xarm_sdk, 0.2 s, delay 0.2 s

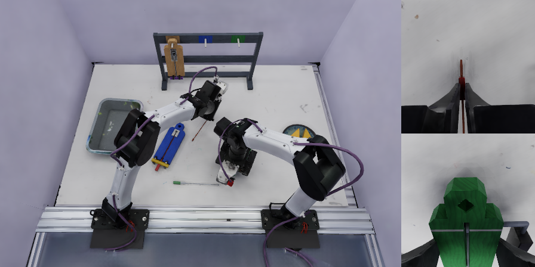R 225 -129 52, -4 -2 -100, 42 90 -3, 72. L 421 -23 45, 53 -30 -80, -51 -86 -2, 7. Camera -148 8 966, 46 1 -89, 0 -100 -1
right.set_servo_cartesian([225.5, -128.6, 52.1, -178.2, -1.6, 154.8])
right.set_gripper_position(711)
left.set_servo_cartesian([420.6, -23.3, 44.7, -178.8, -37.3, -31.3])
left.set_gripper_position(73)

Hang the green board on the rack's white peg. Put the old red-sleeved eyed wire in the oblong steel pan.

right.set_servo_cartesian([247.1, -125.9, 93.1, -186.9, -3.1, 145.8])
right.set_gripper_position(307)
left.set_servo_cartesian([408.5, 37.9, 69.4, -179.1, -39.0, -31.3])
left.set_gripper_position(0)
